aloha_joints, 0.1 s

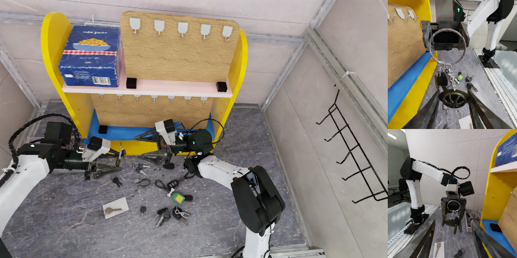R joints 29 115 69 71 -69 26, 330 60 295, -17 97 16, 98 18 -2, 63. L joints -3 93 68 -46 72 67, 311 127 235, 5 -96 -27, -100 -6 3, 46. Camera 1 2 861, 57 -16 -81, -9 -99 14
[-0.056, 1.620, 1.191, -0.798, 1.256, 1.165, 0.49, 0.513, 2.013, 1.213, 1.240, -1.205, 0.451, 0.67]

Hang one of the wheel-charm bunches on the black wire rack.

[-0.056, 1.620, 1.191, -0.798, 1.256, 1.165, 0.39, 0.564, 2.011, 1.246, 1.141, -1.140, 0.378, 0.67]
